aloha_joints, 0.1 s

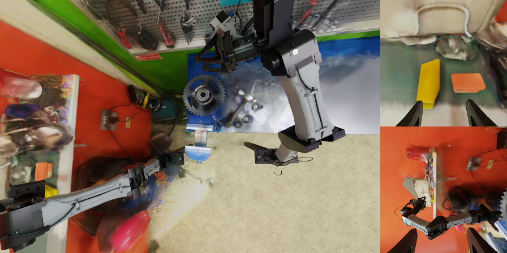R joints 24 117 141 -56 -67 58, 354 18 431, -8 98 -21, 5 -20 -98, 63. L joints 100 83 132 -81 13 7, -17 615 476, 7 85 -52, 100 -8 1, 57. Camera 150 -11 826, 5 19 -98, -6 -98 -20
[1.748, 1.440, 2.304, -1.418, 0.222, 0.129, 0.61, 0.423, 2.041, 2.462, -0.978, -1.173, 1.013, 0.69]

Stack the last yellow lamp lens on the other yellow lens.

[1.716, 1.420, 2.325, -1.443, 0.199, 0.105, 0.62, 0.423, 2.041, 2.462, -0.978, -1.173, 1.013, 0.70]
